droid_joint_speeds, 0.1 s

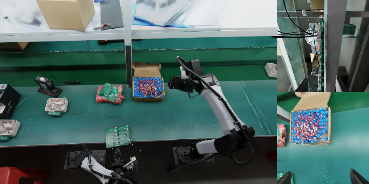R joints 15 79 84 -62 -4 24, 325 -204 270, 51 23 -83, -4 -96 -29, 83. L joints -123 152 57 -85 -56 -89, 50 133 8, 100 2 0, 0 1 -100, 38. Camera -168 34 985, 54 -3 -84, -4 -100 1

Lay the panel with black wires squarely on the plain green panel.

[0.00, 0.00, 0.00, 0.00, 0.00, 0.00, 0.10, 0.35, 0.04, -0.16, 0.11, -0.37, -0.04, 0.67]
